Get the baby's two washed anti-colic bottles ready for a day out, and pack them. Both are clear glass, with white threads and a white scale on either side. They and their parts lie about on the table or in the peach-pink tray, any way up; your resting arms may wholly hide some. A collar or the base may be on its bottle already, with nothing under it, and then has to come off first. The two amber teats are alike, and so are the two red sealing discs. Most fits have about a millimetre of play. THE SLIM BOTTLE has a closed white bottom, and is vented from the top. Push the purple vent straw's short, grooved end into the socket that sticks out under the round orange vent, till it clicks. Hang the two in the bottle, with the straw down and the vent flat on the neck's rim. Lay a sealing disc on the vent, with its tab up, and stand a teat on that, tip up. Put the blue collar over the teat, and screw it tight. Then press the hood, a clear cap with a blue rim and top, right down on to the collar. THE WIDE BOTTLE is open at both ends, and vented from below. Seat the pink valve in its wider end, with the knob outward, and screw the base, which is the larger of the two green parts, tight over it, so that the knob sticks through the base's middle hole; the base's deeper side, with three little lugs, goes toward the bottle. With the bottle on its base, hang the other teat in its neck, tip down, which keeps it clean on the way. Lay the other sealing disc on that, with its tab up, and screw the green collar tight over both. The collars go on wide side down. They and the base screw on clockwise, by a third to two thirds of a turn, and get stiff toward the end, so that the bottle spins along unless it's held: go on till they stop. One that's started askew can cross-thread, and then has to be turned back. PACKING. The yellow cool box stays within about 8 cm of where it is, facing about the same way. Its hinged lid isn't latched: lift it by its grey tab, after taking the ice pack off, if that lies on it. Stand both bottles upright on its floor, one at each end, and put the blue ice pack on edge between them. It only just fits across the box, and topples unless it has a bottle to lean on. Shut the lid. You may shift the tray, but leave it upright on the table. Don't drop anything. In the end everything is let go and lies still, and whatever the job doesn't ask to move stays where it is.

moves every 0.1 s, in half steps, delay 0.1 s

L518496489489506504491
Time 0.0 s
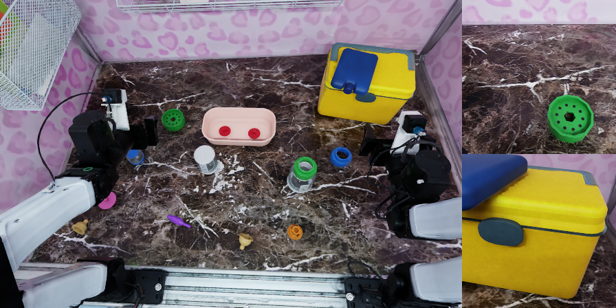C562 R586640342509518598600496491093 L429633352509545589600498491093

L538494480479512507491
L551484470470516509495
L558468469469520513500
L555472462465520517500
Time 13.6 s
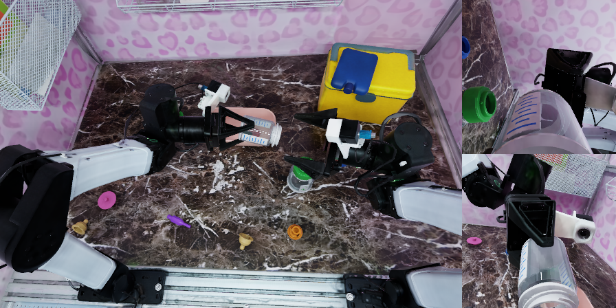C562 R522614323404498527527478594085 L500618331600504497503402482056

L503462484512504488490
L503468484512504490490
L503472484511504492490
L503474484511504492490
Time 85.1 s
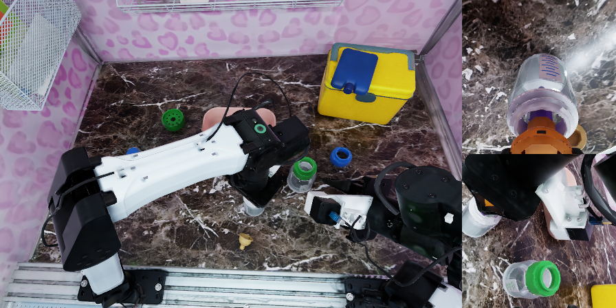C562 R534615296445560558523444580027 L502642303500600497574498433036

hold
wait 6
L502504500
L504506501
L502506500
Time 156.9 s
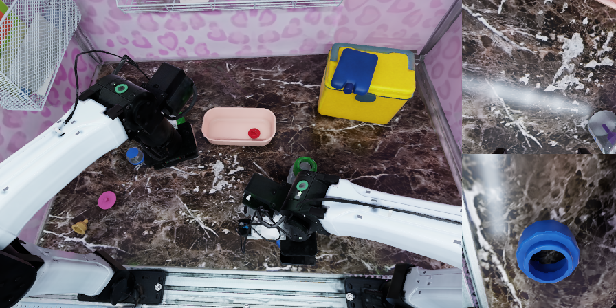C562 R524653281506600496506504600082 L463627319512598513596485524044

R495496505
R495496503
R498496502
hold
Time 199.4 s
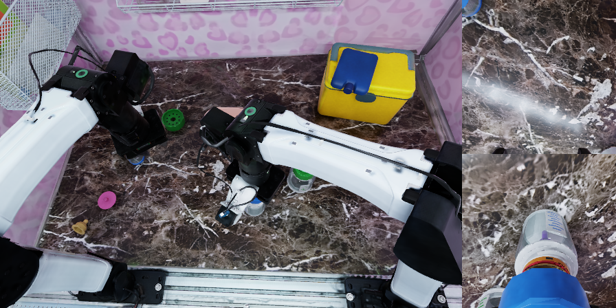C562 R502642305505600499419505559052 L446627328508598515590486541044

R496512501
R496508501
R498506502
R498506500
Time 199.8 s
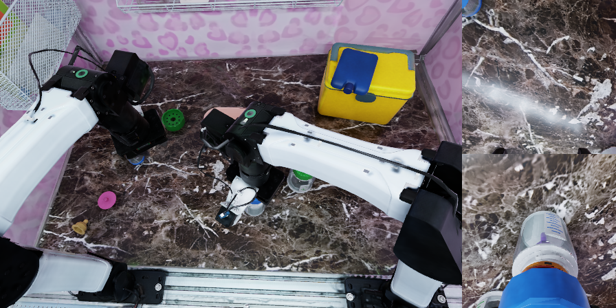C562 R502643305504600499419504559052 L446627328508598515590486541044

R500506500
R500506500
R500504500
hold
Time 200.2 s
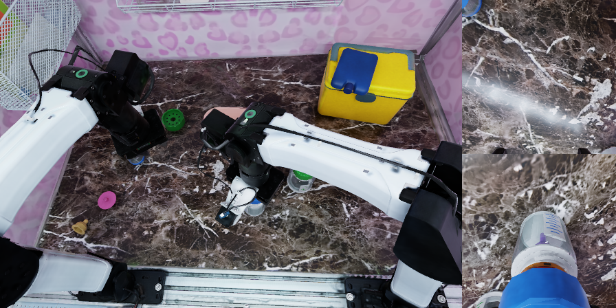C562 R502643305504600499419504559052 L446627328508598515590486541044

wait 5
R500508500
R500512500
R500516498
R500518500
R498518500
R498516502
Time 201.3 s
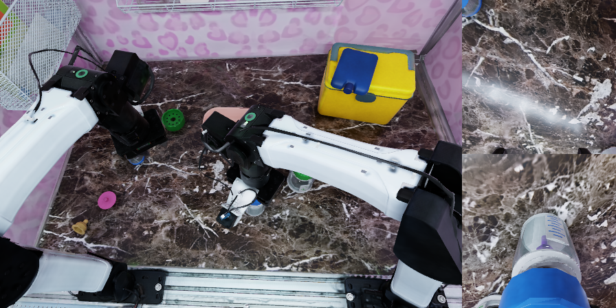C562 R502645305504600499419504559052 L446627328508598515590486541044

R498516502
R498516500
R498518500
R498518500
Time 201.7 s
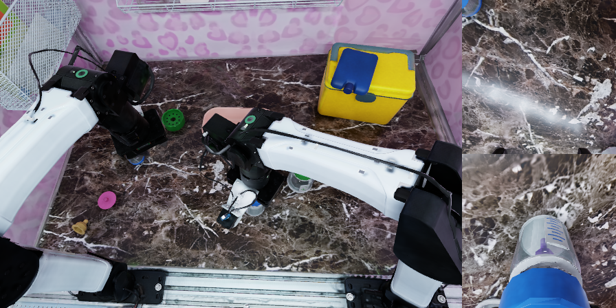C562 R502646305504600499419504559052 L446627328508598515590486541044

R498518500
R500522500
R500500500
R500500500500500500490
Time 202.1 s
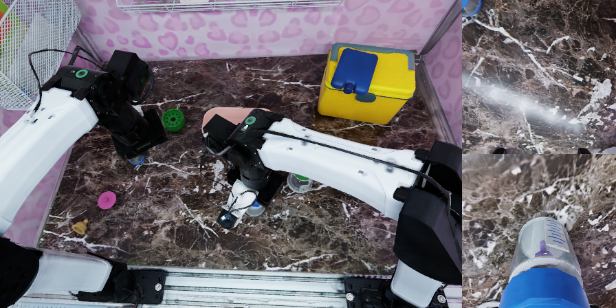C562 R502647305503600499419503559052 L446627328508598515590486541044

R500498500
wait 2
R500500500501500496490
R500500500501532496490
R502502500501564496490
R504504501501592496490
R504506501501606496490
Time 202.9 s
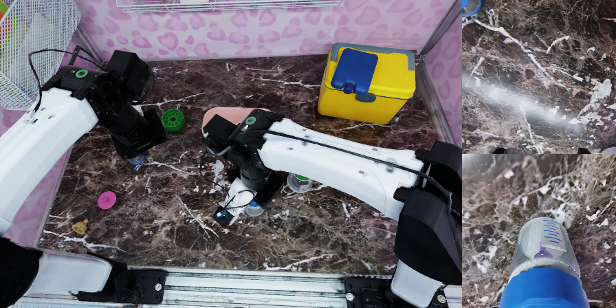C562 R502647305503600498429504571052 L446627328508598515590486541044

R504510501501612496490
R504512501501616496490
R504514499501616496490
R502516500501618496490
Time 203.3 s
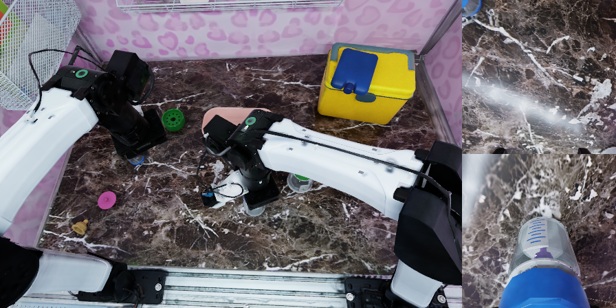C562 R503647305503600497474504596053 L446627328508598515590486541044

R502516500501618496490
R502516498501618496490
R502518498501618496490
R502518498501620496490
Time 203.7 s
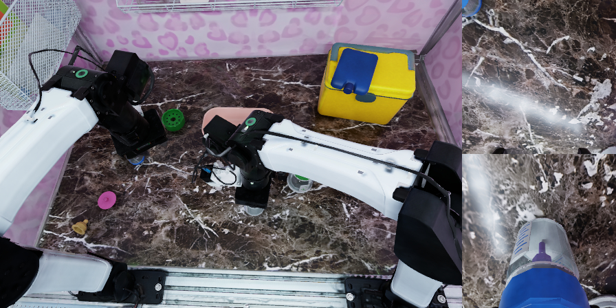C562 R503647305501600496528504596053 L446627328508598515590486541044

R505518497499620496490
R505518497499620496490
R505518497499618494490
R505518497499618494490
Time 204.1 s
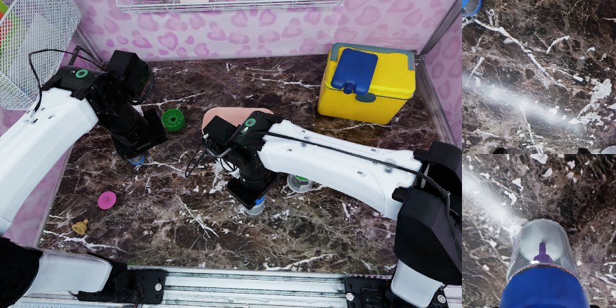C562 R503648304499600496575504567053 L446627328508598515590486541044

R505518497499618494490
R503520496499618494490
R503522496499618496490
R501524496499618496490
